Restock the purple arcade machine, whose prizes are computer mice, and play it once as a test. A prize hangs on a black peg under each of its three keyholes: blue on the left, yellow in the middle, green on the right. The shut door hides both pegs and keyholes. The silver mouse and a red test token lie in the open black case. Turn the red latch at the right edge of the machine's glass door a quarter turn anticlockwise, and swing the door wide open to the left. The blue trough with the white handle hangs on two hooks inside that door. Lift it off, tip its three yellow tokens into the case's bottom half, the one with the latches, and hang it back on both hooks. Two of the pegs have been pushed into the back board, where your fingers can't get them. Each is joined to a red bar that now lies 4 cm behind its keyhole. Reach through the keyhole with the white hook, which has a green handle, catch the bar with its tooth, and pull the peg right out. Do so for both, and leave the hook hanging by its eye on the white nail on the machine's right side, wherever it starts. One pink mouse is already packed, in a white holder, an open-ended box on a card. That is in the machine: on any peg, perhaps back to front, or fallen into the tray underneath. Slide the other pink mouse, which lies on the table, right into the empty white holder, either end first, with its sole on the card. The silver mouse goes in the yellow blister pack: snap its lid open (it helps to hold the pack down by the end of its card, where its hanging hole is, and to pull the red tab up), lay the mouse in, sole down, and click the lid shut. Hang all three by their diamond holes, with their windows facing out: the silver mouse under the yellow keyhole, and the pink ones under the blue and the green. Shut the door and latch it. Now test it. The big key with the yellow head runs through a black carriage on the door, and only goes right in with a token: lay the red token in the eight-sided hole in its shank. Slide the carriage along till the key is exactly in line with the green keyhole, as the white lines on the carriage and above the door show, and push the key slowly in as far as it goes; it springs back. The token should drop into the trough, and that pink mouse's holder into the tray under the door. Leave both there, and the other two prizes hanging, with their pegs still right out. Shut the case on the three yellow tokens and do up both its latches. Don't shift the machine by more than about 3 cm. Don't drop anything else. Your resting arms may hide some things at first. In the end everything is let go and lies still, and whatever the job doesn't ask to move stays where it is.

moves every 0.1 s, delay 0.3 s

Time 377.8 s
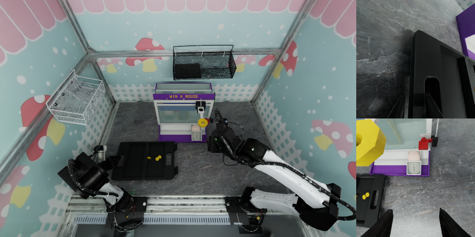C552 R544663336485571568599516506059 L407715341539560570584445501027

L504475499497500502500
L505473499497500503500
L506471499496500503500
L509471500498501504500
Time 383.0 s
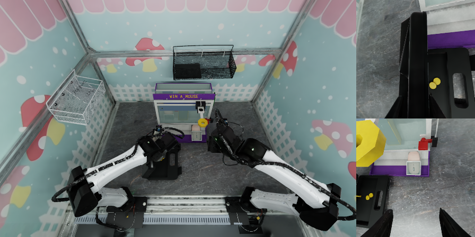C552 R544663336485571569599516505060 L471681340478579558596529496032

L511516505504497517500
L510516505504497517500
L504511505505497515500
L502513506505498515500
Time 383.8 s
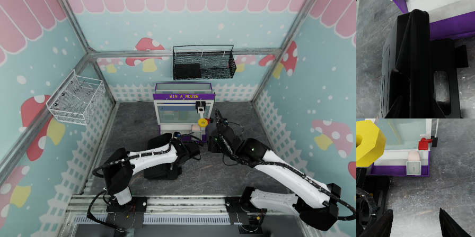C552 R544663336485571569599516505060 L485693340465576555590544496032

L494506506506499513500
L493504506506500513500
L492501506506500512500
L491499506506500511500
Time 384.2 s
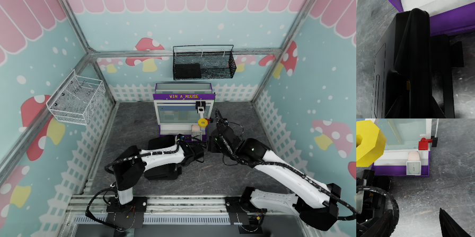C552 R544663336485571569599516505060 L488698340461575553588548496032

L492499506506500511500
L493500506506501511500
L494502506506501512500
L492500506505501511500
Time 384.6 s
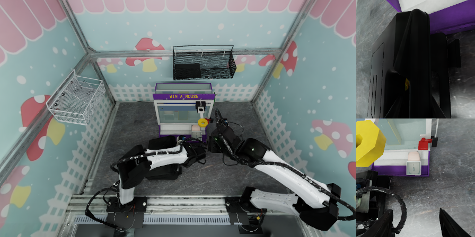C552 R544663336485571569599516505060 L490700340460574553587550497032

L491498506505501510500
L489496506506501510500
L489495505506501510500
L489495505506501510500
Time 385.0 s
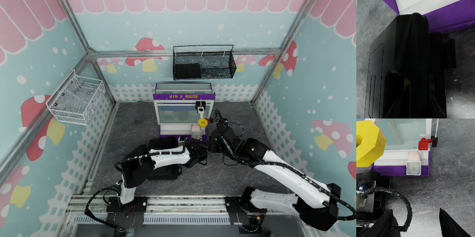C552 R544663336485571569599516505060 L491702340459574554586551496032

L488495506506501510500
L489495506505501509500
L489495505504501508500
L491496503503500506500
L492497502502500505500
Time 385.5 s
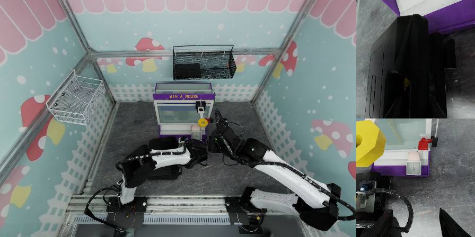C552 R544663336485571569599516505060 L491702340457571556584553497032

L494498501501500503500
L496500501
L498501500
L498502499
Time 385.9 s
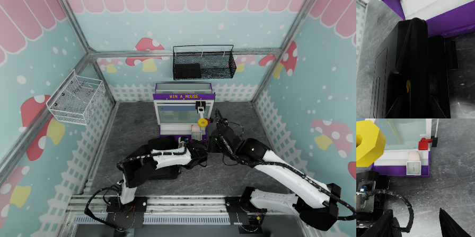C552 R544663336485571569599516505060 L489700341454567558582558498032

L499502499
L499502499
L499501499
hold
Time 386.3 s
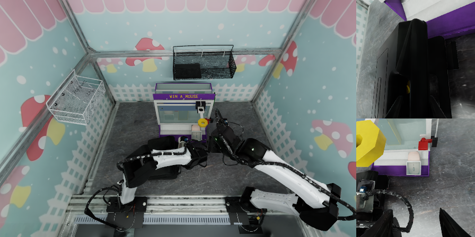C552 R544663336485571569599516505060 L489700341454567559581558498032

hold
hold
hold
hold
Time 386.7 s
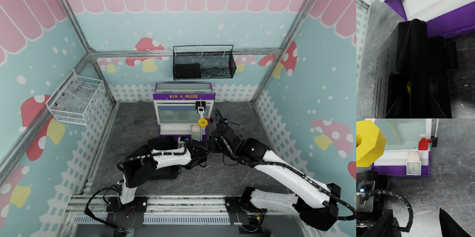C552 R544663336485571569599516505060 L489700341453566558581559498032

L501504500
L502508501500500498500
L500511501
L499512500
L497510500
L497507500
L499503501
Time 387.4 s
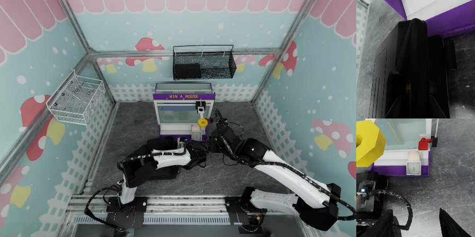C552 R544663336485571569599516505060 L488703341453567558581558498032

L499501501500501498500
L498499501
L498498500500500498500
L500496500
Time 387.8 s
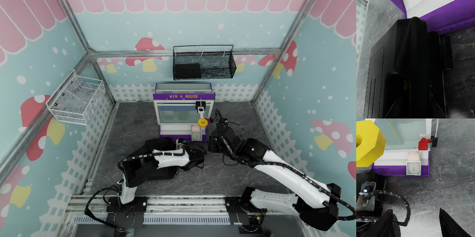C552 R544663336485571569599516505060 L486706341452566558580559498032

L503495501
L503495501
L503495501
L503495501
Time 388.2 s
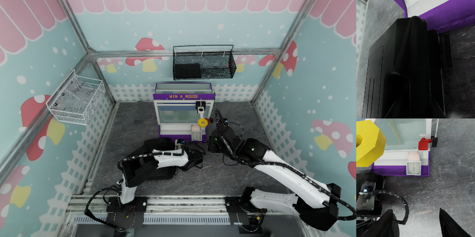C552 R544663336485571569599516505060 L484706341452566557580560498032

L503495501
L503496501
L503497501
L503498500
L503499500
L503499500
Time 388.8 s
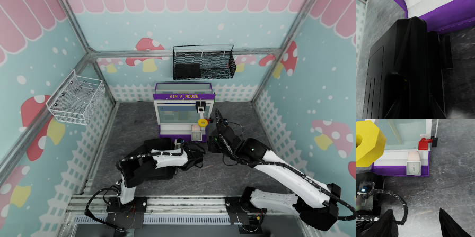C552 R544663336485571569599516505060 L484705341453567557581559498032

L503499500
L502499500
L502499500
L502500500
L502500500
L502500500
L502499500
L502500501
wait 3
L506502497
L511505494
L512507493
L508511491498499503500
L502512490496498505500
L499512488495497506500
L497501486496497506500
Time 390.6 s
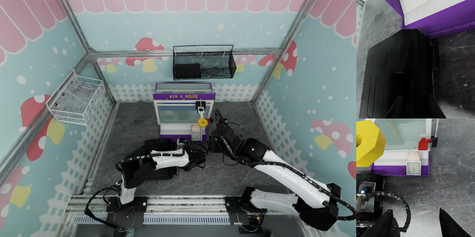C552 R544663336485571569599516505060 L489704340457568559584555498032

L497493484496498506500
L496481485496498505500
L495471487495498504500
L493473490496498504500
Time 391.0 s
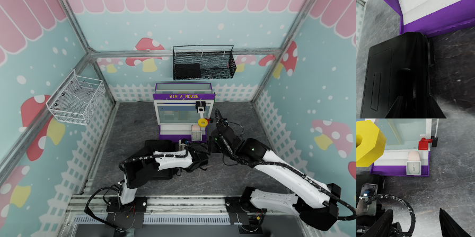C552 R544663336485571569599516505060 L491702338455567559583556498032

L481473489496495499500
L469477487495493497500
L458485484495492492500
L451494483494492490500
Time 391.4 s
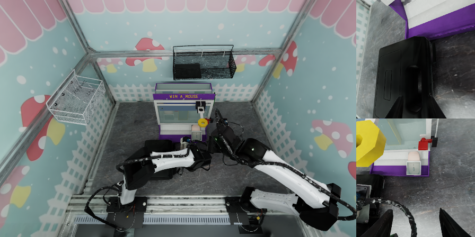C552 R544663336485571569599516505060 L492692337455568558583556498032

L457504485494493492500
L464508487494494492500
L466510487494495492500
L461510485493495493500
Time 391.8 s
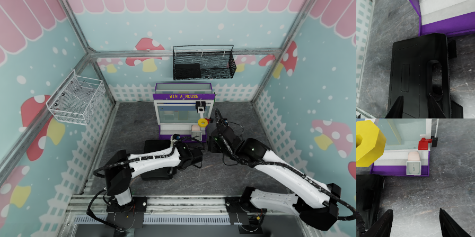C552 R544663336485571569599516505060 L480685333459573555588547503032

L459506485493496492500
L460505485493497492500
L462507485493497493500
L462508484492498493500
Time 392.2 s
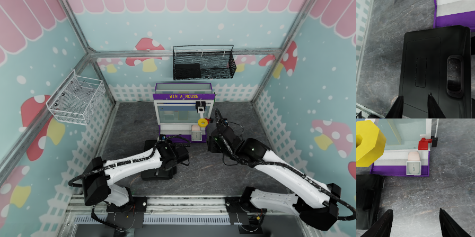C552 R544663336485571569599516505060 L466683329464579551593537508032

L462509483491500492500
L465509483491501493500
L467508484491504490500
L468507484490507489500
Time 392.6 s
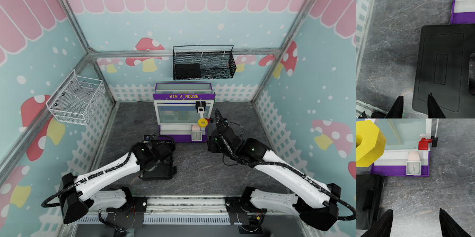C552 R544663336485571569599516505060 L452681326471583547596527513032

L476509487491508491500
L479505491494510490500
L479504494495510489500
L478503497497508489500
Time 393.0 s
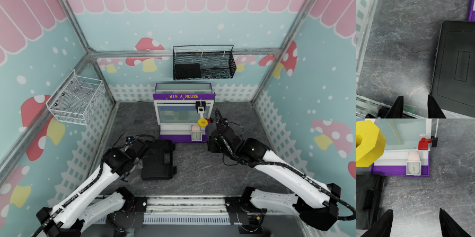C552 R544663336485571569599516505060 L437679321479587545597514518032

L480501500499508490500
L481500504501507491500
L478498506503504491500
R491507490496499505500 L484498508503501494500
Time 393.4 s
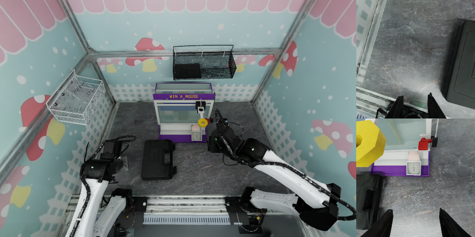C552 R544663336485571569599516505060 L425678317484590541597507523032

R481515481492499510500 L492499509502500497500
R477519477491499512500 L498501510501500498500
R473527473488498511510 L498500510
R472529473486498510510 L498500510
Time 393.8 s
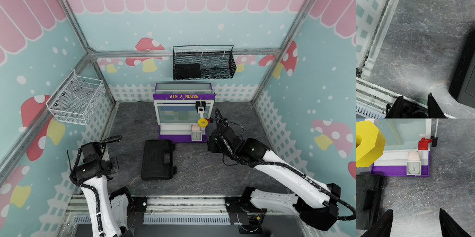C552 R543663335483572568598519505060 L417678314484591538595504532032

R470530472485497509505 L499500510
R476526479487498507500 L499500510
R472525480486497506506 L499500510
R467523481485496506506 L499500510
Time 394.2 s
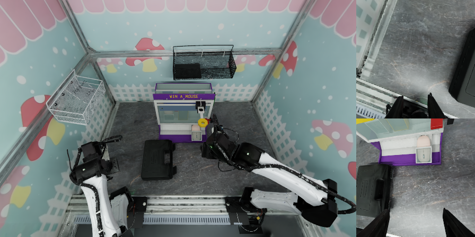C552 R535670327475577559596528505069 L417679314484591538595503532032

R461523480485494505500 L499499509
R458524484484494504507 L499498508
R456522488483493504507 L500498505
R455519492484493505500 L501499503
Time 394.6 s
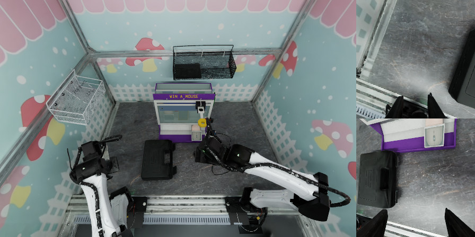C552 R526677322471583548595531504074 L416679315484592537594503533032

R455518498483492505507 L501500502
R457518504483491504507
R460516507484490504500
R464515513484490504500
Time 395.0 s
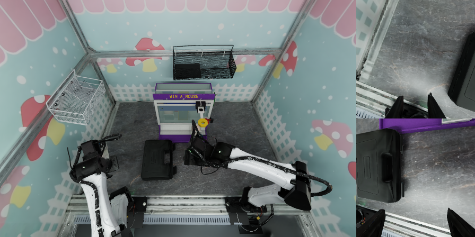C552 R516684320469589534595531504082 L416679316485591539594502533032

R469512514484490504500
R473510514484490504500
R483508506487491503500
R490506502490493502500
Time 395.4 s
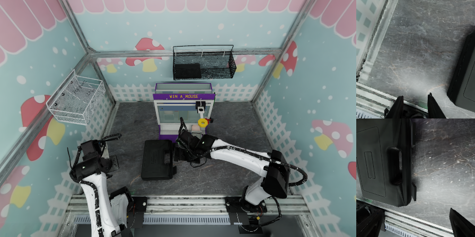C552 R503689326465592517594535503087 L416678317485591539595502532032

R493504501492495501500
R493503505494497501500
R494504506494498500500
R497506504494498500500
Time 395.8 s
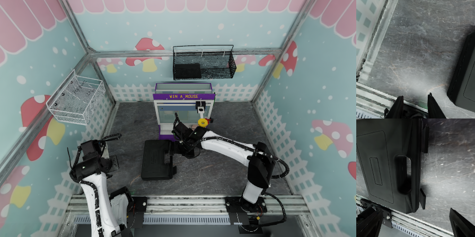C552 R499691331462592508593538503087 L416678317485591539595502532032

R497505503495498500500
R497505503495498500500
R496505503496498500500
R497505502496498500500
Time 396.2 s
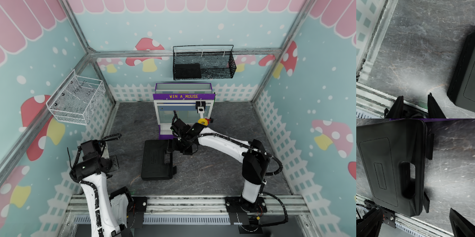C552 R497691334461592506592539501087 L416678317485591539595502532032

R499505499496497500500
R500504498496497500500
R500503497497497500500
R500503496497497500500
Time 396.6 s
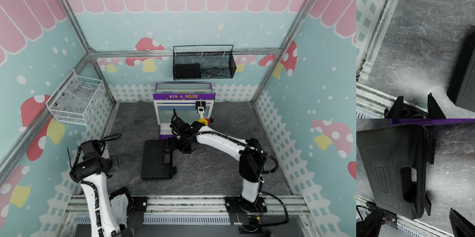C552 R496691336461592505592539500087 L416678317485591539595502532032

R500504496497497500500
R500504496497497500500
R500503497497498499500
R500502498
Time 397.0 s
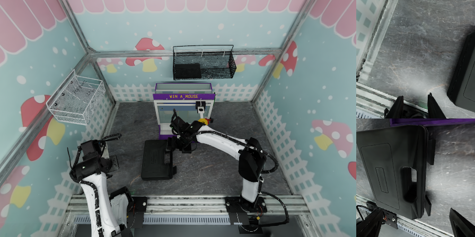C552 R496691336461592504592539501087 L416678317485591539595502532032

hold
hold
hold
hold
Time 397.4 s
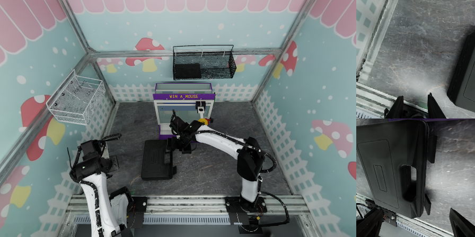C552 R496692336461592501592539502087 L416678317485591539595502532032

hold
R497505512508503500500
R493511524516506499500
R489516534522509498500
R490521539525512497500
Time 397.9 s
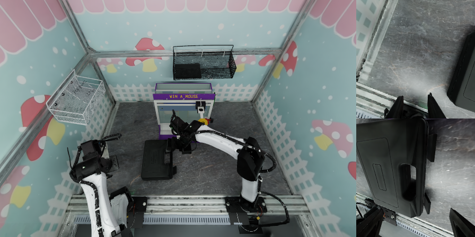C552 R496692336461592501592539502087 L416678317485591539595502532032

R487522540527513497500
R486523540528513497500
R487529531523511499500
R489534522518509500500
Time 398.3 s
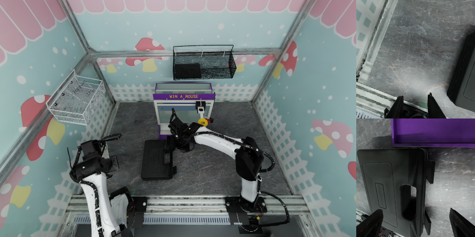C552 R493697346464591522593536503087 L416678317485591539595502532032

R495532512511506500500
R497526506506504500500
R498519503504504501500
R500517501503503501500
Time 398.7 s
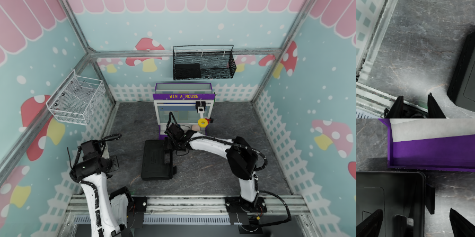C552 R491709352469587539595532503087 L416679317485591539595502532032

R500512499502503499486
R500509498501503498486
R500508497500503497481
R501508496500503496488
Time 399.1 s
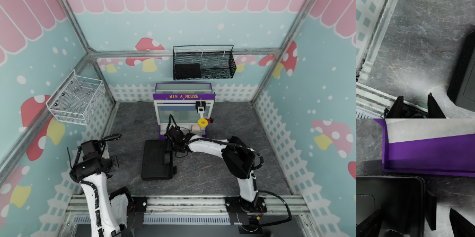C552 R489711353467585541594535503082 L416679317485591539595502532032

R501508496500503495483
R499509496500502496488
R499508497499501496483
R499509499499500497488
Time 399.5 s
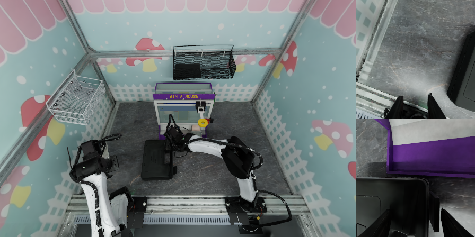C552 R488710354467584542593536503059 L416679317485591539595502532032

R499510498499500497493
R500511498
R501511497
R501511497
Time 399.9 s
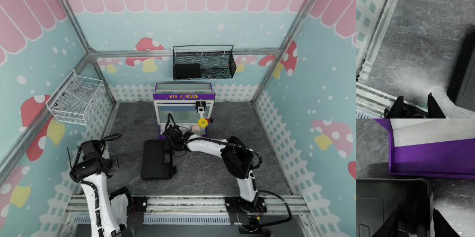C552 R487709354468585542594535502042 L416679317485591539595502532032

R509506497499500497515
R518501498499500497515
R518490498499499497523
R515478497499499499514
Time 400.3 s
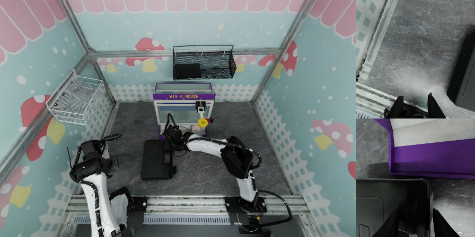C552 R487709354468585542594534502048 L416679317485591539595502532032

R508471497500500499517
R500465497502501501510
R496466499503501503506
R498473500503501503500
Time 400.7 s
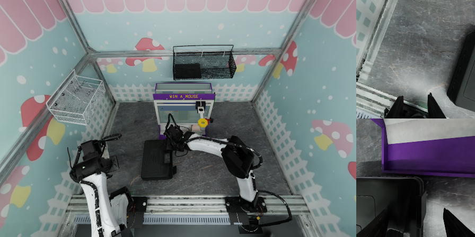C552 R491710353471588538595530502074 L416679317485591539595502532032

R501479499503501502500
R500479500503501503500
R499478501504501504500
R498478501504501504500
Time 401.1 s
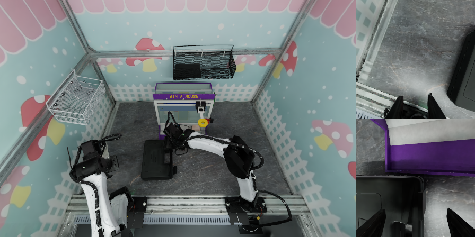C552 R491706353472588538596530502080 L416679317485591539595502532032

R498480502504501504500
R498487501503502503500
R499495501
hold
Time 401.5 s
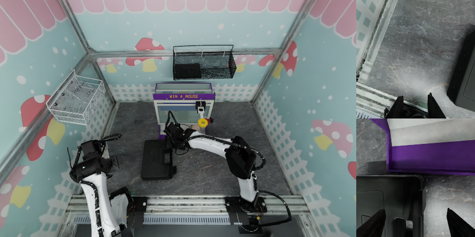C552 R491703353470587539595531502080 L416679317485591539595502532032

R499502500
R499502501
R499502500
R500503500
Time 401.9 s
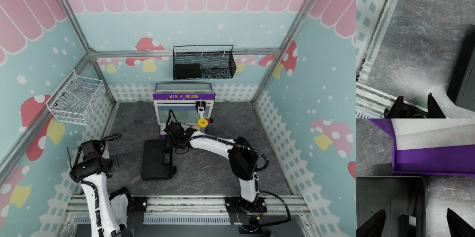C552 R491701353470586541595533502080 L416679317485591539595502532032

R500503500
R500503499
R501503499
R501503499
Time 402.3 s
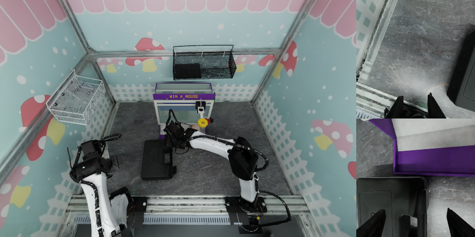C552 R490700354469585542594533502080 L416679317485591539595502532032

R501503499
R501503499
R501503499
R501503499
R501503499
R501503499
R501503499
R502506484494498498500
R504510469489497498500
R505512458485496497500
R506509451482495498500
R506501449481495500500
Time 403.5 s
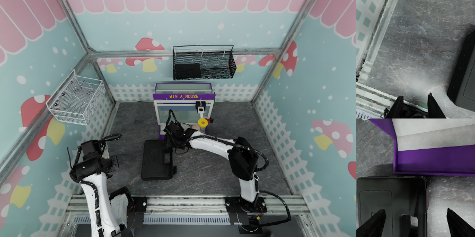C552 R490702352470587540595532502080 L416679317485591539595502532032

R506496449481495501500
R505493447481495501506
R504493446480495502506
R504494455483496501500
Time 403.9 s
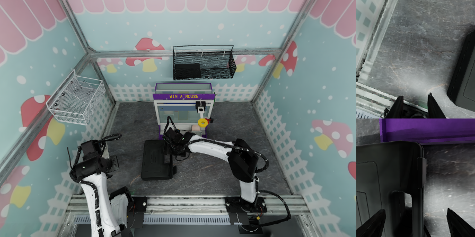C552 R491705337471593524596530501080 L416679317485591539595502532032

R503499458485496502500
R502502460486495502500
R501514471490496502500
R497522485494498502500
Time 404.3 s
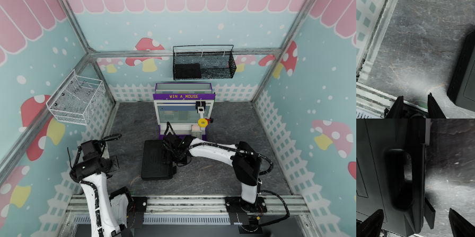C552 R492704325470595509595530501085 L416679317485591539595502532032

R496521495497499503500
R496518498498500502500
R499519497
R504523495497500498500
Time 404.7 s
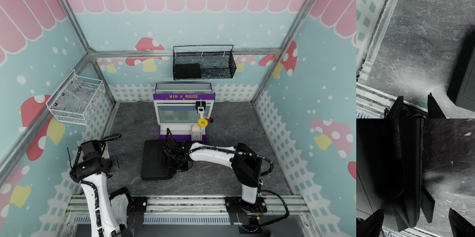C552 R492709318469595502595531502085 L416679317485591539595502532032

R504519495496500496490
R504515495496500494490
R505515495496500493483
R505514496496501492488
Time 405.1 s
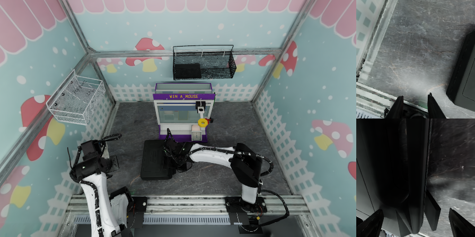C552 R490710319464593503593536503082 L416679317485591539595502532032

R505515496496501492481
R505515495496500492487
R504510498498500494481
R504506502498500495487
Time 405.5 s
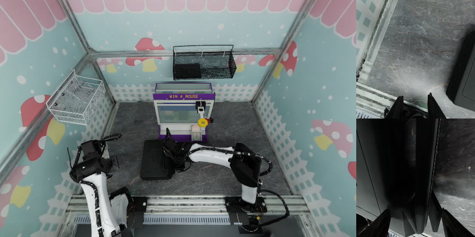C552 R488709319464593503593536502060 L416679317485591539595502532032

R505506501498500495492
R505508501498499495500
R505508501498499496500
R504508501498499496500
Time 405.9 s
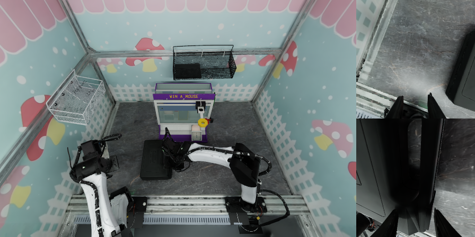C552 R487708319464593503593536502044 L416679317485591539595502532032

R512502502498499496514
R519496503498499496514
R519486502498498497523
R517476502499499498515
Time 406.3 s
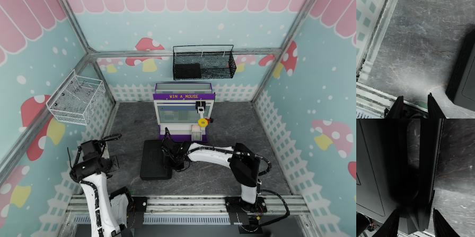C552 R488708319465594502594535502047 L416679317485591539595502532032

R509468500500499500518
R497462500501499502510
R494467501502499504505
R497476502501500503500
